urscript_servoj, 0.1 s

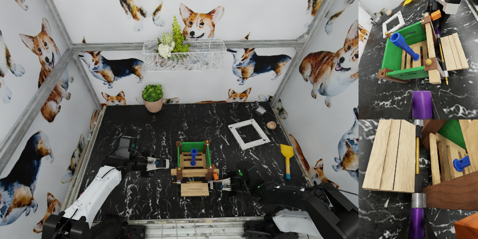R joints 28 72 10 19 -26 -61, 202 -112 30, 36 70 -62, 87 -2 49, 16. L joints -12 65 42 -32 46 76, 233 127 164, 22 -78 -58, -91 4 -40, 22. Camera -130 61 891, 64 -1 -76, -3 -100 -1
servoj([0.4906, 1.2537, 0.1775, 0.3253, -0.4622, -1.0640]) # right
rq_move(212) # right
servoj([-0.2100, 1.1405, 0.7285, -0.5543, 0.8035, 1.3233]) # left
rq_move(197) # left

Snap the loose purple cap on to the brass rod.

rq_move(255) # right
servoj([-0.2082, 1.1585, 0.5958, -0.5118, 0.7451, 1.3189]) # left
rq_move(255) # left
